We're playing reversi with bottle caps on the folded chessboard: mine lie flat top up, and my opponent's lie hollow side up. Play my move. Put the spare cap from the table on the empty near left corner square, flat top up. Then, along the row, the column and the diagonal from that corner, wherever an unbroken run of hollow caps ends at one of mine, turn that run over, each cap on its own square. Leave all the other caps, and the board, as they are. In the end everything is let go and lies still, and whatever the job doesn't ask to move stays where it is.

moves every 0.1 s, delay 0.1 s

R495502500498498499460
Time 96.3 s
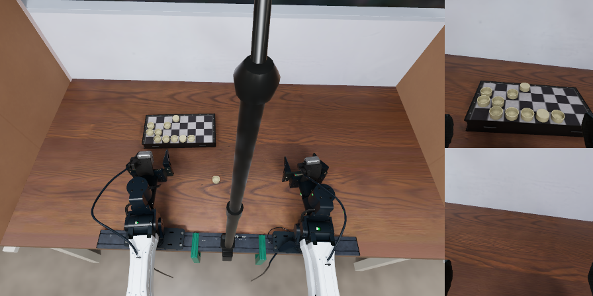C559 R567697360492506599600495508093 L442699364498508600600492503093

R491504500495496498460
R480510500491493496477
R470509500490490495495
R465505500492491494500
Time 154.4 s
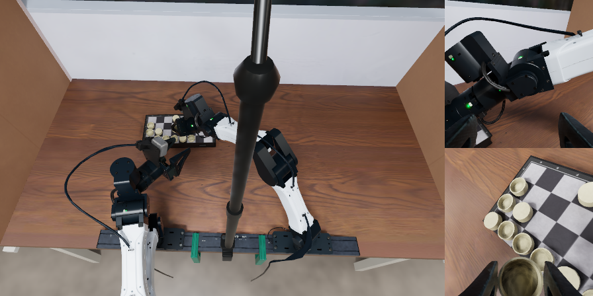C559 R456713403429562533567547558029 L471669354565504576576492436058

R509451471488496517500
R510449470488496518500
R512449466486495519500
R511455469487495516500
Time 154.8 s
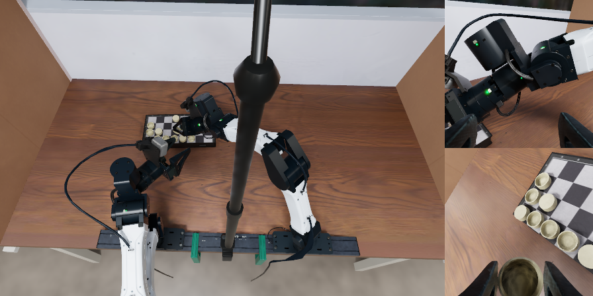C559 R460706396420555525559562551029 L471669354565504576576492436058

R512452469487495517500
R514450466486495519500
R513456469487495516500
R514454467486495516500 L500500500501500499500
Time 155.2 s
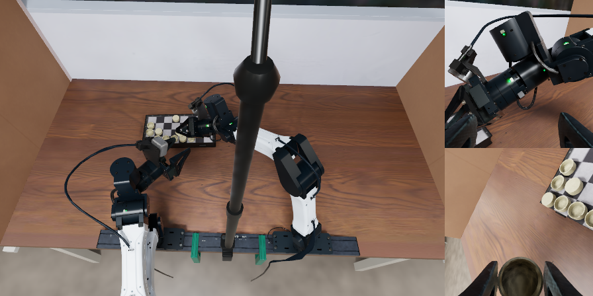C559 R464698388413546518549576543029 L471669354565504576576492436058

R515453464485495518500 L500500500502500499500
R514459468487495515500
R515458467485495515500 L500500499502500498500
R517457464485494516500 L500498498503500498500
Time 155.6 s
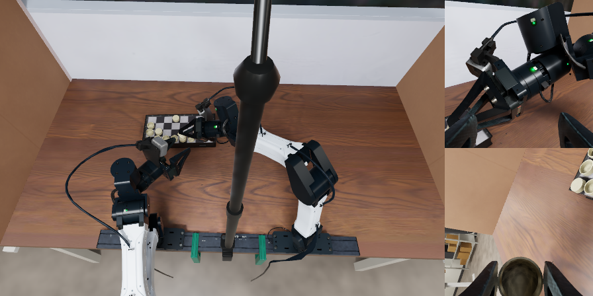C559 R467690381407534512536587534029 L471670354565503576576492435058

R516462468486495514500 L500499498
R516460465485494515500 L500500499502500498500
R515462465484494515500 L500499499502500498500
R514468468485494512500
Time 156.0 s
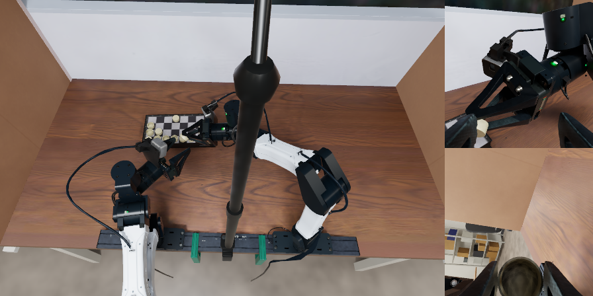C559 R471682373402521507522595524029 L471669354565500576576492435058

R511470470484494512500 L500500500502500499500
R508472472485494513500
R507476472485494512500
R506482478488495507500
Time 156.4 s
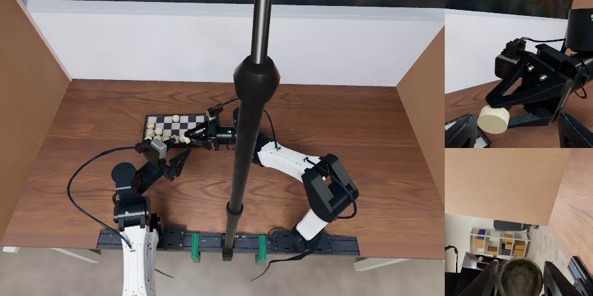C559 R473676367400508503508599513029 L471670354565498576576492435058

R503484479487495508500
R500481478488494510500
R498484477487494510500
R498491481488494506500
